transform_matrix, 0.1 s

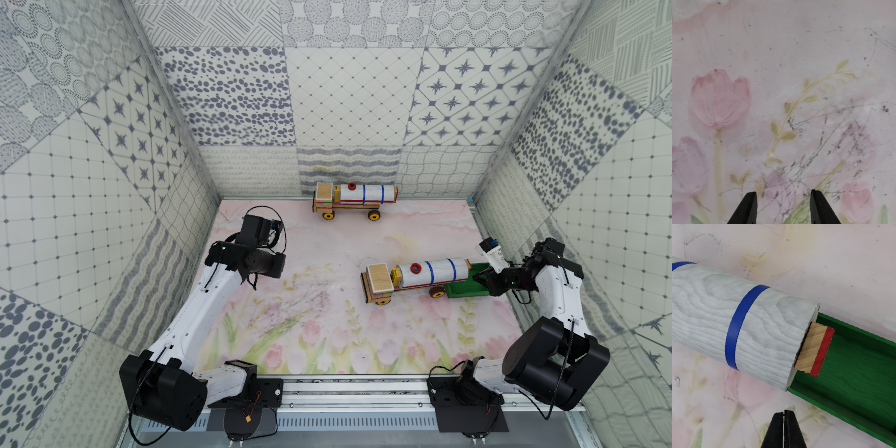R 272 -370 161, 45 39 -80, 49 -86 -14, 0. L 297 230 204, 45 -14 -88, -28 -96 1, 33. Camera -112 59 894, 63 -1 -78, -1 -100 0
right matrix: 0.742 0.494 0.454 0.272 0.332 -0.858 0.391 -0.370 0.583 -0.139 -0.801 0.161; gripper: 0.000
left matrix: 0.845 -0.281 0.454 0.297 -0.242 -0.960 -0.142 0.230 0.476 0.010 -0.880 0.204; gripper: 0.033

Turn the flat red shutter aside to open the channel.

right matrix: 0.742 0.466 0.481 0.272 0.296 -0.873 0.389 -0.378 0.601 -0.146 -0.786 0.154
left matrix: 0.846 -0.280 0.455 0.297 -0.242 -0.960 -0.140 0.230 0.476 0.009 -0.879 0.204; gripper: 0.034
